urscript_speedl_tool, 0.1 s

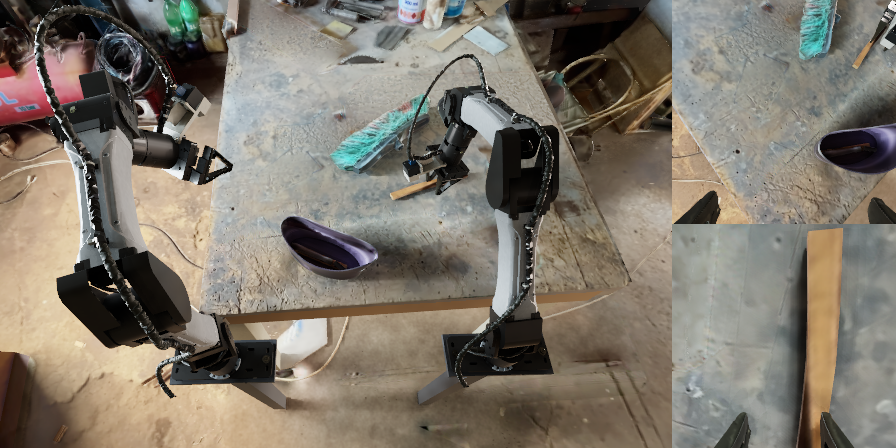R 240 810 576, -18 97 -18, -36 10 93, 46. L -240 566 464, 50 75 45, 80 -20 -56, 92. Camera 839, -1 87 50, 100 1 0

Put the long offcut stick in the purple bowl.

speedl(in_tool([-0.005, -0.012, 0.037, -0.03, 0.00, 0.03]), a=5) # right
rq_move(128) # right
speedl(in_tool([0.000, 0.000, 0.000, 0.00, 0.00, 0.00]), a=5) # left
rq_move(0) # left
